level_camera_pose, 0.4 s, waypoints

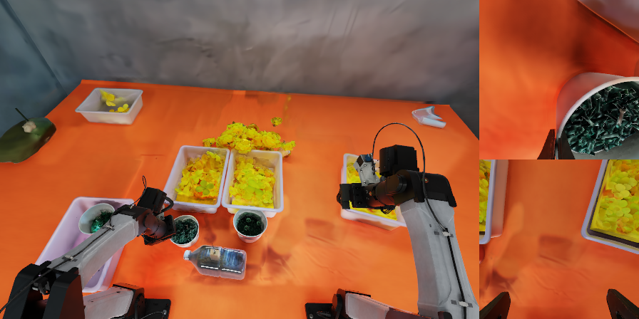R 358 557 344, 0 90 44, 100 0 0, 92. L -231 771 317, 16 97 21, 92 -22 32, 5. Camera 834, 2 75 66, 100 -3 0
R590639336500590544600500500092 L442693329516597521592478532005

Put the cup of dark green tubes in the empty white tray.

R590639336500590544600500499092 L442687330516597520592478532003
